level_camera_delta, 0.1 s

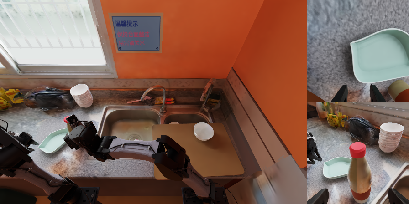R -363 575 355, -72 30 63, 67 6 74, 79. L -646 719 340, 9 96 28, 47 -29 83, 32. Camera 818, 0 73 68, 100 0 0

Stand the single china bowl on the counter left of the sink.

R548505494492510497501 L512456489498504522520
